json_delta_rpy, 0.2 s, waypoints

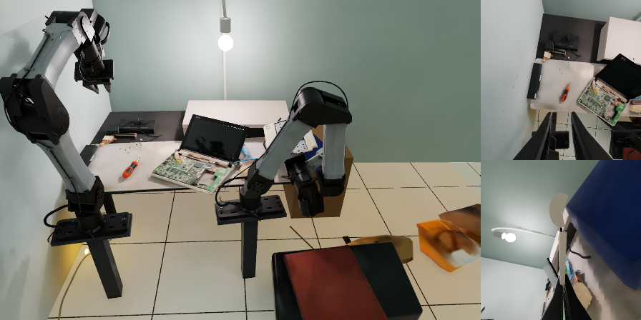R 135 -392 91, 100 -4 -4, -5 -31 -95, 3. L 268 174 307, 47 -1 -88, 0 -100 1, 30. Camera -758 -60 725, 81 -15 -57, -18 -98 0

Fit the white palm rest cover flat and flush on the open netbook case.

{"right": {"position": {"x": 3.0, "y": -0.1, "z": 20.9}, "rotation": {"roll": 13.0, "pitch": -0.7, "yaw": -1.0}, "grip": 0.00}, "left": {"grip": 0.31}}
